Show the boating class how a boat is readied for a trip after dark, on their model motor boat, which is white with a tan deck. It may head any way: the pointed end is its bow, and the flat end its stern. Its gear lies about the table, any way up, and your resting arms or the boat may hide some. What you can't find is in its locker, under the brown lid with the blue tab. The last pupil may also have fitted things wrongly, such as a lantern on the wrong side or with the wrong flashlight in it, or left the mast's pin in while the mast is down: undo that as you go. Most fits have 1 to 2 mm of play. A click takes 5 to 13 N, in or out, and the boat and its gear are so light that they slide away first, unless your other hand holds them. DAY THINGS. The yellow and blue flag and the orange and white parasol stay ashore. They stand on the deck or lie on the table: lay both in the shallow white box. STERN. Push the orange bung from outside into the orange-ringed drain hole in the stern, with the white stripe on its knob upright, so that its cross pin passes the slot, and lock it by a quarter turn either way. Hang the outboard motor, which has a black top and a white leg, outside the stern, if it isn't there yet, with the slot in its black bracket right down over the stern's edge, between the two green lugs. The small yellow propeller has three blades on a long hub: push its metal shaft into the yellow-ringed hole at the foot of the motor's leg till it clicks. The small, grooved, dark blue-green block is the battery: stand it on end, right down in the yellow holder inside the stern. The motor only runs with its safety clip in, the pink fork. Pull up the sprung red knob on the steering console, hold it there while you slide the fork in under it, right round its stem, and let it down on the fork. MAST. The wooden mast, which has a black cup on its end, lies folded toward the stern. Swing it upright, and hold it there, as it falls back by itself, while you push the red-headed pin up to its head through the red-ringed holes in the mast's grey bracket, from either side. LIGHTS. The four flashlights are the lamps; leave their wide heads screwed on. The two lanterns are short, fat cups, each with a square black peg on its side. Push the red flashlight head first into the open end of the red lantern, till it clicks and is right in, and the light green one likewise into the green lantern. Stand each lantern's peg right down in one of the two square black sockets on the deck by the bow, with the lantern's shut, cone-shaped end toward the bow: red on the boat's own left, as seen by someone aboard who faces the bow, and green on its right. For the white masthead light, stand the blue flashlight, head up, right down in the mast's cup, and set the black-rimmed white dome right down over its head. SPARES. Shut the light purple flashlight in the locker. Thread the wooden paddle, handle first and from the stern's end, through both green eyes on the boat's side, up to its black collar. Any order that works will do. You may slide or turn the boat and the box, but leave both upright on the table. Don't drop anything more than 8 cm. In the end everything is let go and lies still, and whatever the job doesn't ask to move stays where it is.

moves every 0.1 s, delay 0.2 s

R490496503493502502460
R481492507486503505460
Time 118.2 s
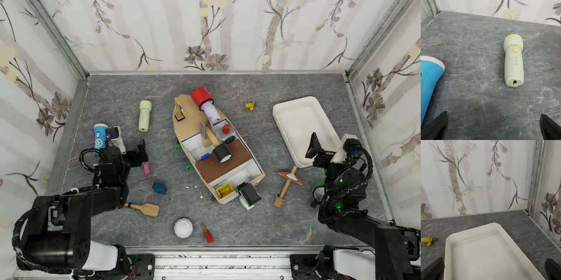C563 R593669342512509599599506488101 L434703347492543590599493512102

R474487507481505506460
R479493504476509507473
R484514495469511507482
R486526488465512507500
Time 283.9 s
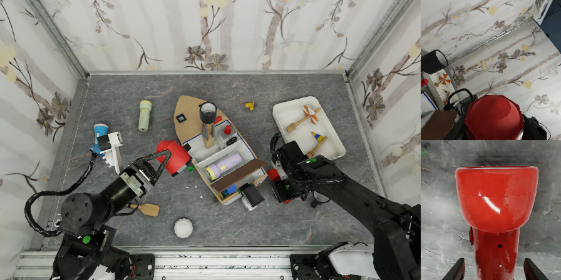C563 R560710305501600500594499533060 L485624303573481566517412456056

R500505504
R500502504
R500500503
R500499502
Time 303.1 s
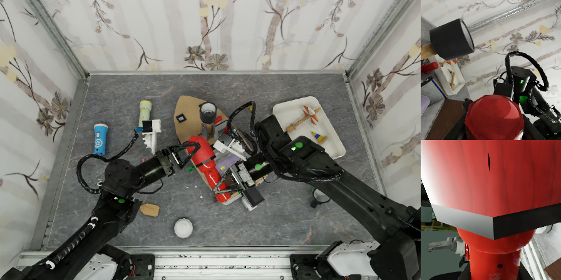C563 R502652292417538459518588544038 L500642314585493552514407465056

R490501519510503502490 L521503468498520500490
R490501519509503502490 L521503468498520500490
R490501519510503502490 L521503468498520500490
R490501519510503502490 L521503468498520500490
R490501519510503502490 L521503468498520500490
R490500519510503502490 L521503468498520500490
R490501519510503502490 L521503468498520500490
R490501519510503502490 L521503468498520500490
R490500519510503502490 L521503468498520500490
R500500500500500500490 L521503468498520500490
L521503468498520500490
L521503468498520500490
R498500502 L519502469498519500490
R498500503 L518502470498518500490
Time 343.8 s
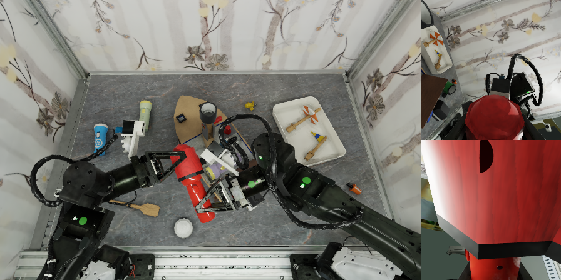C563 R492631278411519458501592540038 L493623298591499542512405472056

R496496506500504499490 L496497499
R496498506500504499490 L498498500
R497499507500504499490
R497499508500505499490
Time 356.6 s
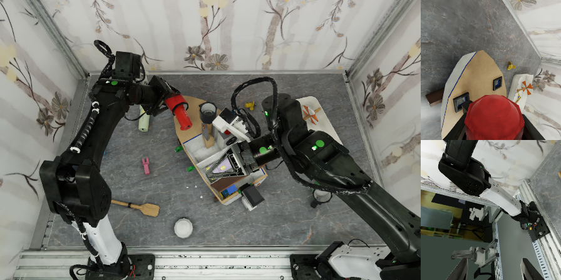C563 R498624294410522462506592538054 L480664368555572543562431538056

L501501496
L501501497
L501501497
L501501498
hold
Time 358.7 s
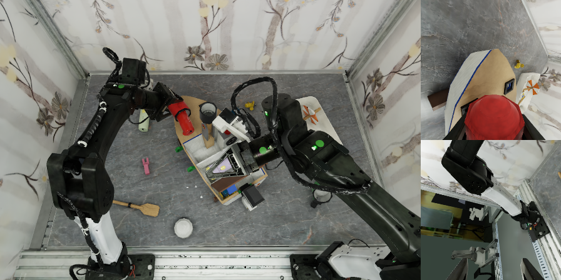C563 R498624294410522462506592538054 L481673367556574538561432541056

L499500500505499501490
L499501500504499501490
L499501500503499501490
hold
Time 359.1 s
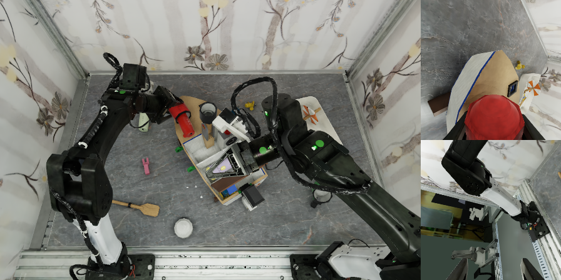C563 R498624294410522462506592538054 L481675367556572541561431538056

hold
hold
hold
hold
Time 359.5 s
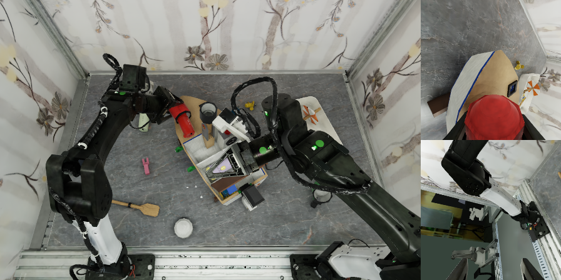C563 R498624294410522462506592538054 L481675367556571541561430538056

hold
hold
hold
hold
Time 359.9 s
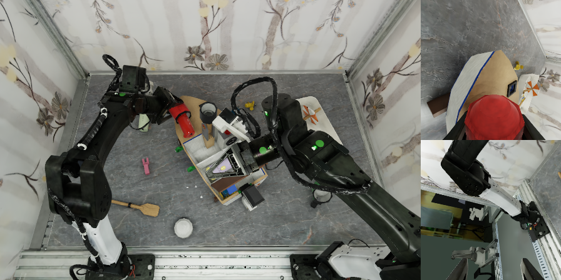C563 R498624294410522462506592538054 L481675366556571542560430537056

L499501501500500502515
L499501501500500501515
L499501500500500501514
hold
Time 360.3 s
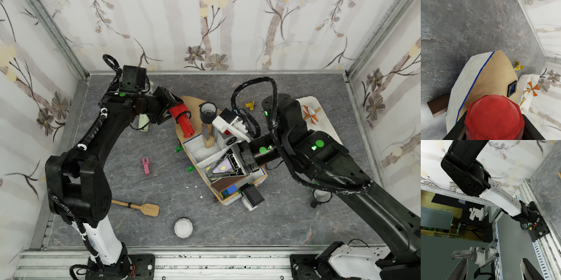C563 R498624294410522462506592538054 L481675366556571543561430537062

L497500501
L498499501
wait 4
R511509504504503493460 L492491495
R521518508508506487460 L483482491
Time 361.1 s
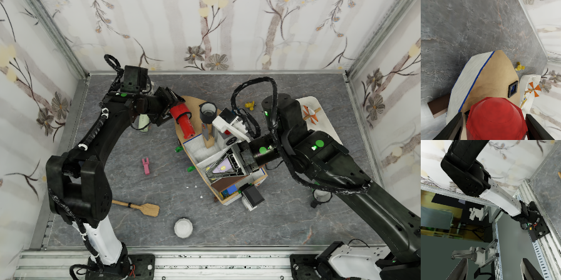C563 R498624294410522462506592538054 L482675366555572543562431537069

R529525511512507481464 L476472486
R535527513515508479485 L472461482
R535529510515507478500 L471454478
R534530508514506478500 L471453476
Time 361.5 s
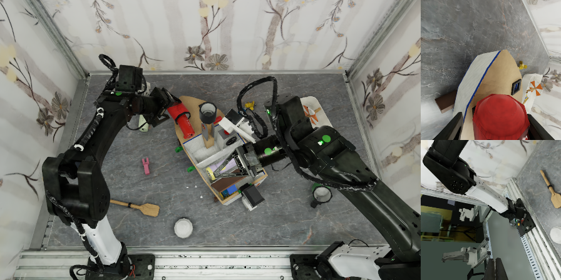C563 R503629296412534468519589542001 L477674365555573541562432538070

R528522506512505482500 L479461478
R530519508514505482500 L490474482
R533518509516506481500 L499485487
R538519511518507480500 L502490491
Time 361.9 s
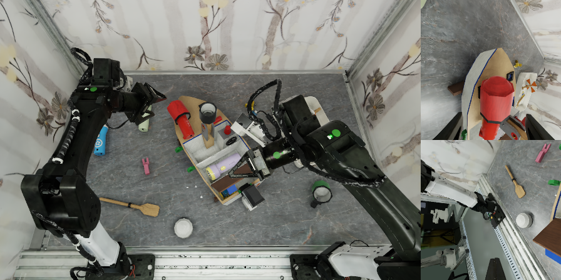C563 R511640299420555477539578548000 L468663360553572544562431538070

R541520511519508479500 L502490495
R542524511518508477500 L502489496
R542528512517508476500 L502488497
R541528514516508476500 L501489498
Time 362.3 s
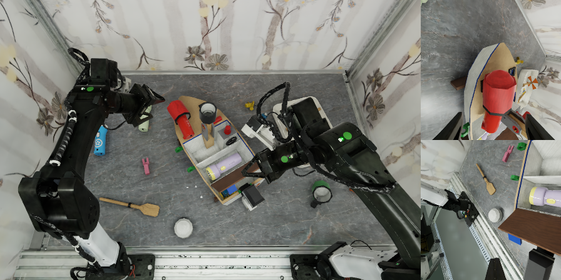C563 R520647302430571491556562555000 L468662358554573541562432539070

R542528515516509476500 L501490499
R536527515516508479500 L500493500
R530528515515507482500 L499497500
R516530516513504488500
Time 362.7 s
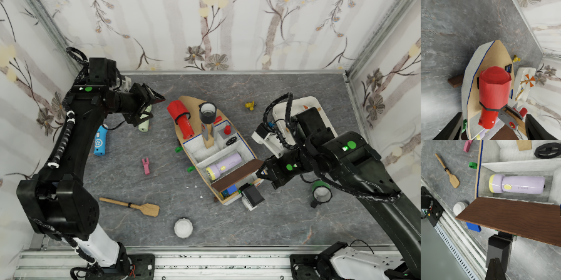C563 R531658304449586504572540557000 L468660357556572542562431537070

R505532517511503493500
R496519520510501497500
R491504523509501500500
R486488530508501502500
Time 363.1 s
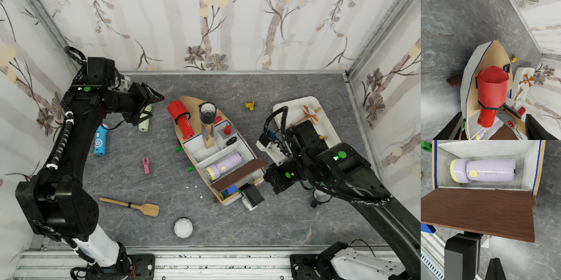C563 R537672306462592511579526556000 L468659357556571542561430537070

R484482531506501502500
R481477534506500502500
R482478534506500502500
R483485531505500501500
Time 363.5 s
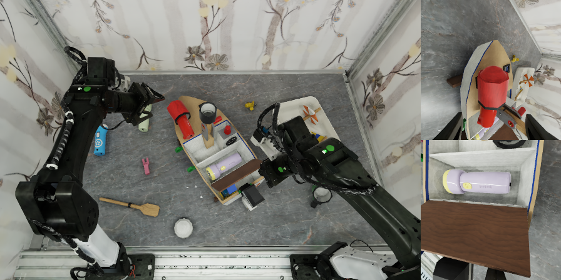C563 R533672313463592513579524556000 L468659357556571542561430537070

R484490529504500501500
R485494527503501500500
R484495528504500501500
R484498528504500501500
